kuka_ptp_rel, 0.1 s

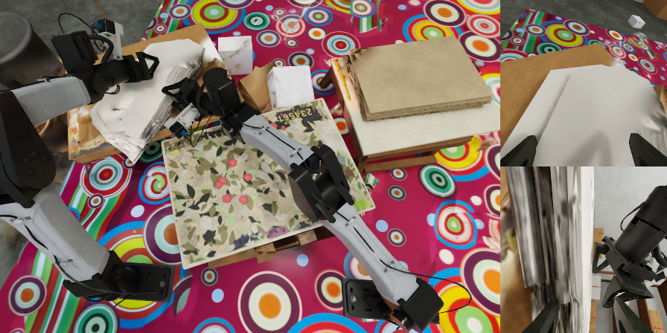R joints 44 169 146 12 -31 -95, 477 267 82, 26 95 -17, 6 16 99, 53. L joints 13 125 84 6 28 -3, 583 363 95, 82 -30 -49, -15 -94 32, 88. Camera 91 11 614, 34 4 -94, 7 -100 -2

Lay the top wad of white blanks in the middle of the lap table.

R: PTP_REL {A1 0.05, A2 0.07, A3 -0.02, A4 0.02, A5 0.03, A6 0.01}
R: GRIP(51.5)
L: PTP_REL {A1 -0.05, A2 0.07, A3 0.16, A4 -0.15, A5 -0.14, A6 0.15}
L: GRIP(87.8)
